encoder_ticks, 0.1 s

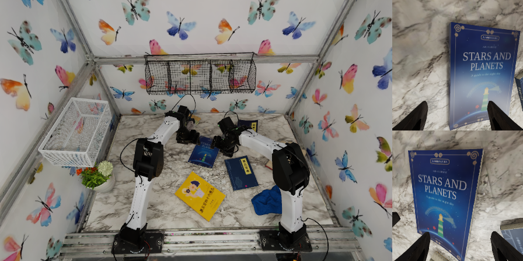R joints 31 119 91 -41 -7 49, 413 -60 71, 27 30 -92, -29 -88 -37, 74. L joints -20 139 124 -63 22 -4, 467 75 65, 6 -40 -91, -33 -87 36, 75. Camera -122 64 878, 64 -1 -77, -2 -100 0
2398,3398,3087,1586,1968,2608,74,1825,3624,3457,1330,2295,2006,75

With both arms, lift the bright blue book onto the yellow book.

2401,3412,3077,1619,1982,2675,75,1816,3627,3437,1373,2314,2028,74
